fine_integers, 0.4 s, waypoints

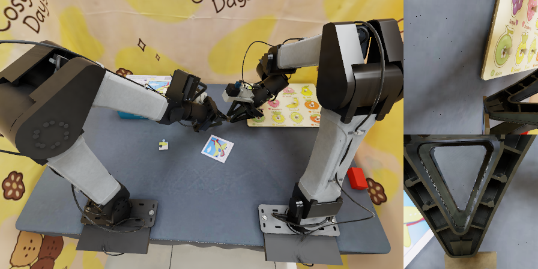R 305 -74 64, -24 69 -68, 95 31 -1, 28. L 289 -39 68, 25 -76 -60, 21 -56 80, 23. Camera -88 3 558, 54 4 -84, 5 -100 -1
30483,-7359,6421,-14176,-19387,-6015,2768,28880,-3930,6763,21839,3767,1644,2289

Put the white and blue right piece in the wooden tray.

30484,-7337,6442,-14172,-19380,-6024,1658,29428,-4216,7390,21692,3659,1814,2400
